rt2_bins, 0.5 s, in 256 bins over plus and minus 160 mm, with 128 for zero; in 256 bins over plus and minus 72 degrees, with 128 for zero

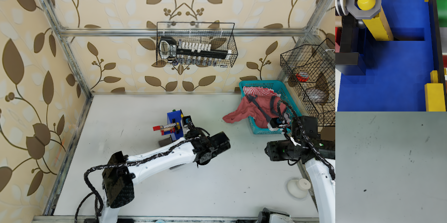R 238 -329 213, 46 5 -88, 11 -99 0, 27. L 282 -6 203, 67 20 -71, 28 -96 0, 77. Camera -120 54 893, 63 2 -78, 1 -100 -2

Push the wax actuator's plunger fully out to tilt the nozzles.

0 136 196 146 129 129 132 49 106 159 182 111 129 125 43
